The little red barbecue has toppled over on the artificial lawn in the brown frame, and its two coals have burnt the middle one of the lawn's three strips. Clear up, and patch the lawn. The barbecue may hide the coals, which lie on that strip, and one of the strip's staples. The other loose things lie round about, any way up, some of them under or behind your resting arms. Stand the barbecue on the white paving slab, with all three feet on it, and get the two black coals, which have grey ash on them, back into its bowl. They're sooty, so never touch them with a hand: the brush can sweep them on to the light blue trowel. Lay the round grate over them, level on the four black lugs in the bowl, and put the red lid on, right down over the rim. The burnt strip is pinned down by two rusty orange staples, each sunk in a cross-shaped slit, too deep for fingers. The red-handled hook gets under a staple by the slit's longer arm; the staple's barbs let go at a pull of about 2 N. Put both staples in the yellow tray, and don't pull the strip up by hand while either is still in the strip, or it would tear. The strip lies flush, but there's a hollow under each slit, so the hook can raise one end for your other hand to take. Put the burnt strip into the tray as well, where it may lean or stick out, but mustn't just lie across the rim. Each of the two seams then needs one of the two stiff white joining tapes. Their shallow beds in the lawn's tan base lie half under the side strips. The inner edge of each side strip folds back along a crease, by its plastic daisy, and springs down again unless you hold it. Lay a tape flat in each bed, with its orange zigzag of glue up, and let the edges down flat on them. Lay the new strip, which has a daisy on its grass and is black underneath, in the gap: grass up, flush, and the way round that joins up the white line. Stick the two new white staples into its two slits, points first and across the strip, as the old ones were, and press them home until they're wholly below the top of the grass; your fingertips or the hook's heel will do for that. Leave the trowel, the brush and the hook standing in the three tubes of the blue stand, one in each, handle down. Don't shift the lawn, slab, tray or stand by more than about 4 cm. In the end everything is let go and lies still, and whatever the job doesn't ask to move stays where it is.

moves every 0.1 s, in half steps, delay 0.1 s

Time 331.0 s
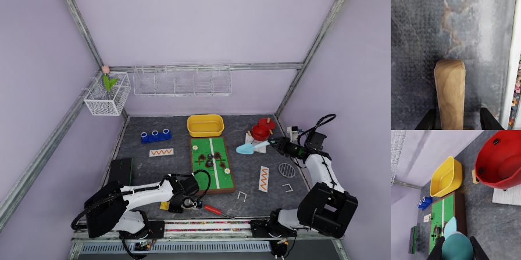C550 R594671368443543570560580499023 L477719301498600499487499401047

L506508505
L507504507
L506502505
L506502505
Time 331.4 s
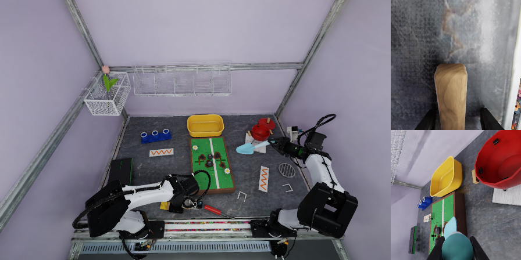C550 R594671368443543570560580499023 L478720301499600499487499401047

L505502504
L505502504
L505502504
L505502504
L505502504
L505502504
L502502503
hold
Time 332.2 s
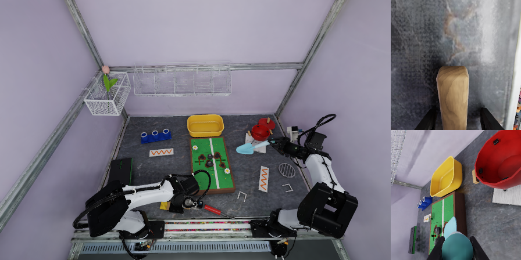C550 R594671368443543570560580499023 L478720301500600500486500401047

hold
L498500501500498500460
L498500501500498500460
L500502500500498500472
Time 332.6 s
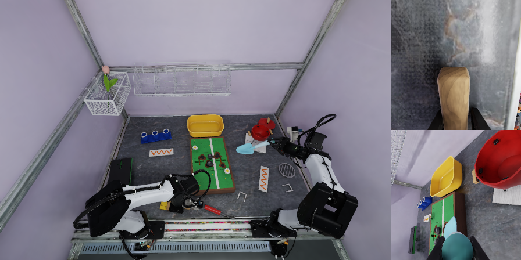C550 R594671368443543570560580499023 L478720302500600500486500401025

L500502500500498500479
L500502500500498500479
L500502500500498500479
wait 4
R486502505500496500490 L500488500
R472506509500494500490 L498474501
R449510520500488500490 L499458503
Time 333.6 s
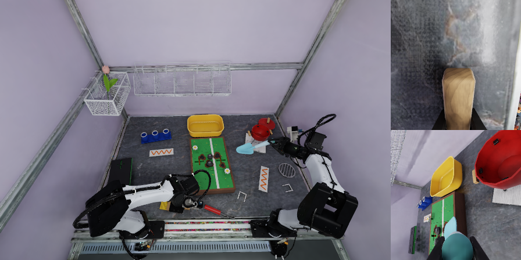C550 R594671368443543570560580500023 L478720302500600500486500401022

R427516528500484500490 L503440505499498496490
R428524529497486499490 L508434509502498492490
R432534532494488502490 L515428522502498482490
R433544536491488501490 L519428528500498476490
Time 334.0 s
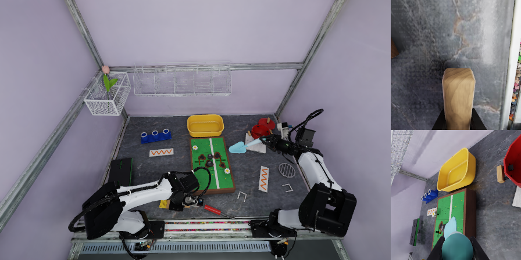C550 R582669371436541565560579510023 L479715303501600501487501401022

R443544534491490501490 L520436530499498474490
R446542531493492500490 L532432536501500466490
R449534532494492499490 L538428542501500458490
R460526527496496498490 L536434536503502462490
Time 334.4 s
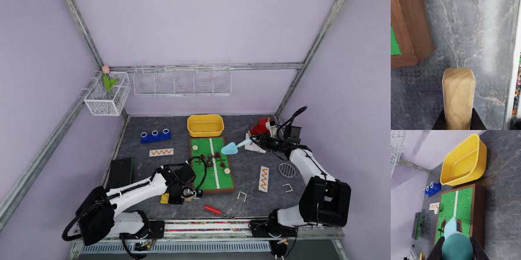C550 R571673374430541558558580513023 L481708309513599501493502400022

R463524527496496498490 L545428542504502456490
R470522527496498498490 L551426547506502452490
R476520526 L546434543507502457490
R483522521496500498490 L554428551511502452490
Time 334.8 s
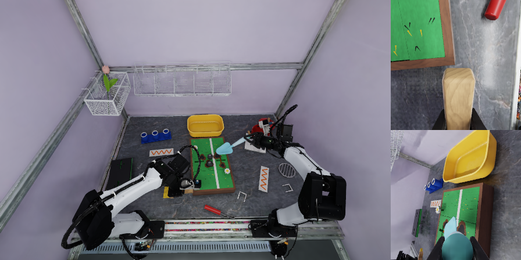C550 R565675377427542554558580516023 L484701315528596501498502400022

R488520518 L558422553510502447490
R492520517 L550428548510502454490
R496518515 L555422557511502449490
R499518513 L559422559512502446490
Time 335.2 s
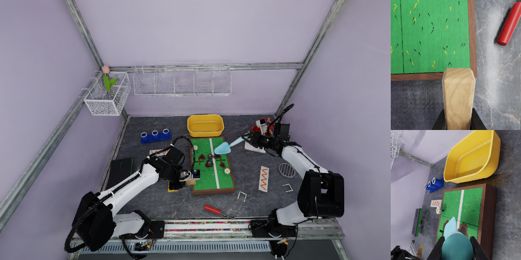C550 R563675378426542553557580517023 L488695322544589504503504400022

R499518513 L550434548510502454490
R499518513 L556428554512502451490
R498518511 L559422559513500445490
R500518510 L561416572513498438490
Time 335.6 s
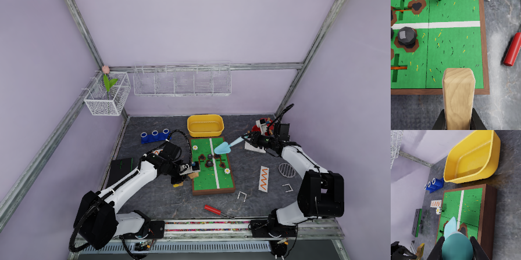C550 R563675378426542553558580517023 L492690329560580507506504400022

R500518510 L563412578514496435490
R500518510 L562416574513498438490
R500518510 L559418566514498439490
R500520510 L554424558513498445490
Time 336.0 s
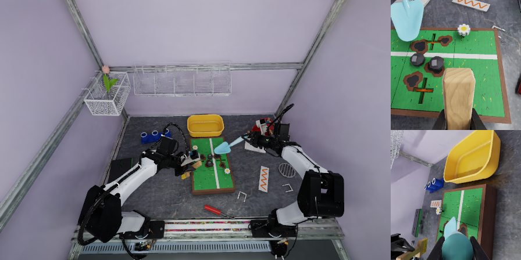C550 R563675378426542553558580517023 L499684339577563513513505401022

R500518510 L549430554513498448490
R500516510 L542434551512500451490
R498514508 L539436551513500452490
R498514508 L534436547513500455490
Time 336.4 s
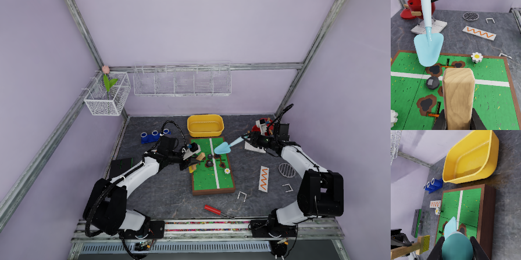C550 R563676378427542554558580516023 L505680347587546518518503402022

R498514508 L535436544514500457490
R500514507 L531436542515500458490
R500512507 L528438541516500460490
R499510506 L527440540517498462490
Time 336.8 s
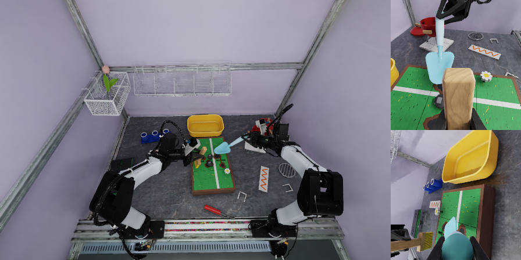C550 R563676379427542554558580516023 L509678353593531521522500402022

R498506504 L525440536516498463490
R498506504 L518444526516500470490
R499506503 L517444522517502472490
R501506504 L517448518516502474490
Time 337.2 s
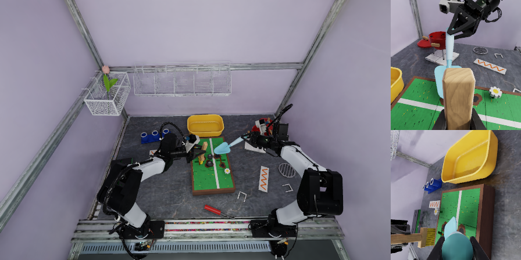C550 R562677379427543554558580515023 L511675359595519524525497403022

R501506504 L517454518516502477490
R501506504 L513460513514502481490
R501506504 L512460511514502481490
R501506504 L512460511515502480490
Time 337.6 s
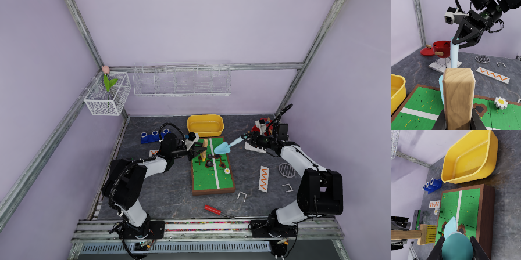C550 R562677379427543554558580515023 L513674362596512526526497404022

R499506503 L512462511515502483490
R499504503 L511464509513502484490
L510462508514500485490
L511462505515502487490
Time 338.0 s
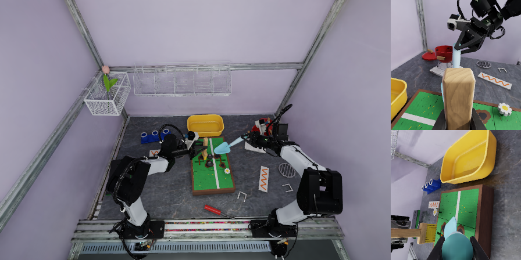C550 R563677379428543554558580514023 L514673364596506527527495404022

L509464503515502490490
L508466502514502493490
L507468500513502494490
L507468500513502494490
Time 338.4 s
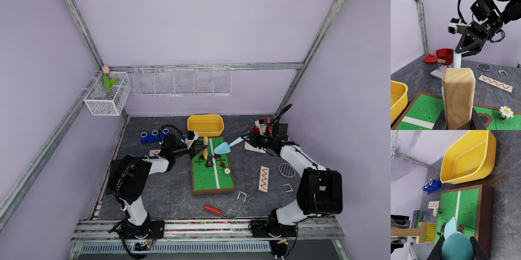C550 R563677379428543554558580514023 L514673364596504527527496404022

L507468500513502494490
L507468500513502494490
L507468500513502494490
L507468500513502494490
L507472500511502495490
L507476500509502496490
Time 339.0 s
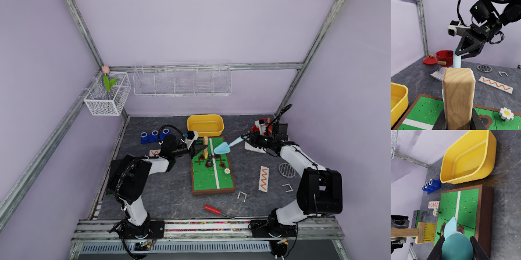C550 R562677379428543554558580514023 L514672364596502527527497404022

L506482501508500497490
L504484502
L504488502
L502488503
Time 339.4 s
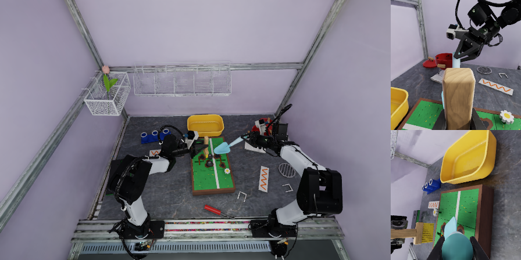C550 R562677379428543554558580514023 L515670364597501526526499403022

L502488503
L502490503
L502490503
L502490503
L501490504
L501490504
L501490504
L499490503
L499490503
L501492502
L501492502
L501492502
L501492502
L501492502
L500494500
L500496500
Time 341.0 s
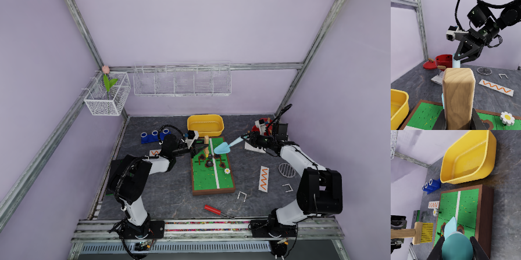C550 R562677379428543554558580514023 L515669364597500526526500403022

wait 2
R499506498 L500504500
R501514497500498500490 L500512500
R501522497 L500522500
R501530494 L499534503
R500536490 L499546503
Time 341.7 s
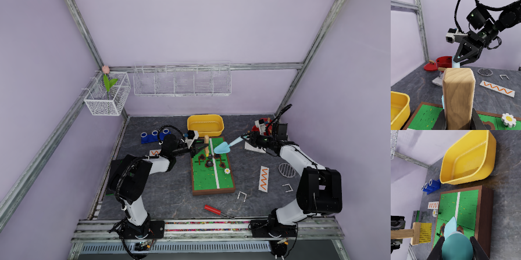C550 R563678380428543554558580515023 L515669365597499526526502403022

R501540487 L498550501
R500544486 L499548498
R501540487 L497546495
R501534487 L497540495
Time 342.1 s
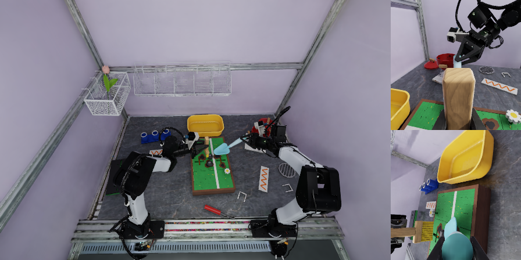C550 R562682380428543554559580515023 L515673366597499526526502403022

R501528487498496501490 L496540493
R501526487 L497538495
R501526487 L496542493
R500524486 L496540493
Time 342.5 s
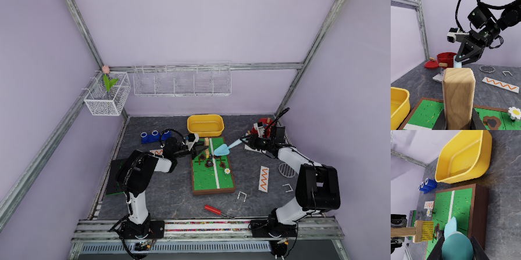C550 R562684380428543554559579515023 L515676366597498526526503404022

R499520484 L496538493
R499518484 L496534493
R499518484 L496532493
R499518484 L496530493
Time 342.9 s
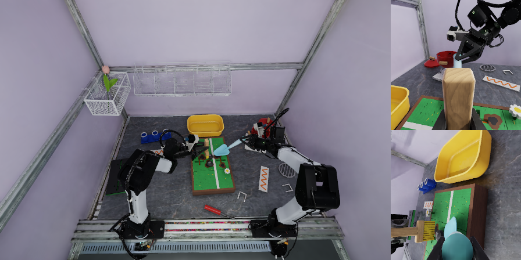C550 R563684380428543554559579516023 L515678366596498526526503404022

R499518484 L496528493494500502490
R499518484 L496530493494500502490
R499518484 L497526495495500503490
R499516484 L497518495
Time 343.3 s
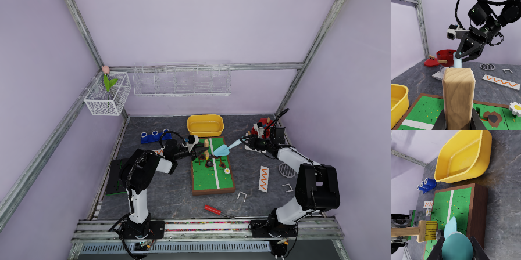C550 R562685380427543553559579516023 L515679366596498526526502404022

R500510490 L497514495
R502502496 L497514495
R502500499 L497514495
L497514495
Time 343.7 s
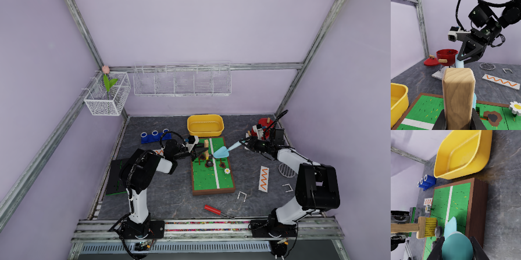C550 R562686378426543552558580516023 L515680366596498526526502404022

L498512497
L497508499
L498504501
L498504501
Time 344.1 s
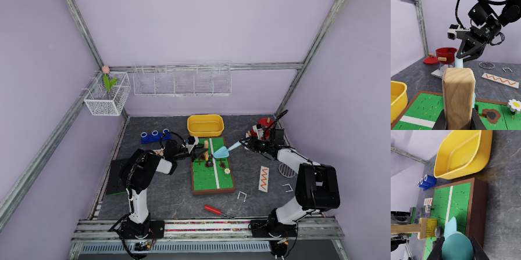C550 R562686378426543552558580516023 L515681365596499526526502404022

L498504501
L498504501
L498504501
L498504501
L498504501
L498504501
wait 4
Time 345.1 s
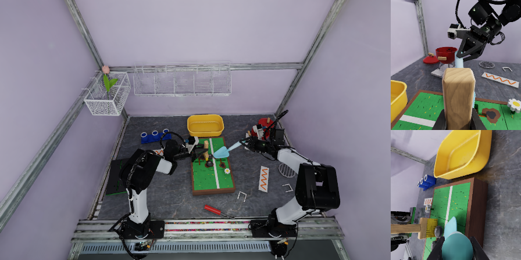C550 R562686378426543552558580515023 L515681365596500526526501404022

hold
L511500502
R500500500 L519500504
L530500509
L541496514
L545490520
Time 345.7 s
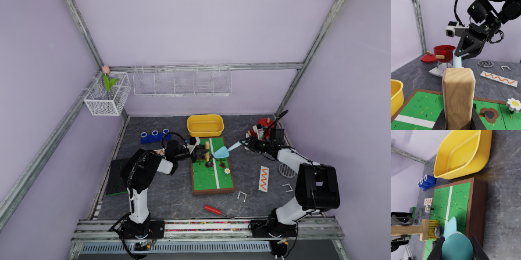C550 R562686378426543552558580515023 L517682365597500525525500403022

L543488521
L541488521
L538486520
L531488518
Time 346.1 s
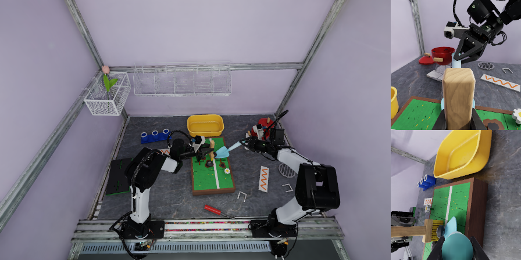C550 R562686378426543552558580516023 L524682366597501524524500403022

L526488516
L523490516
L525488515
L526488514
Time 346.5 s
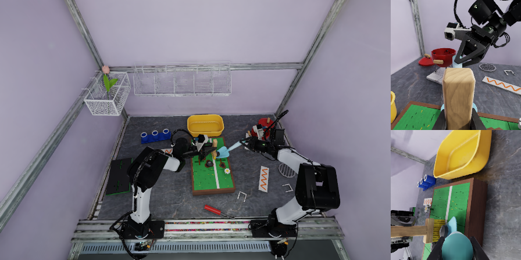C550 R562686378426543552558580516023 L527681368597501525525500403022

L520490511
L520490511
L518492512
L517492510
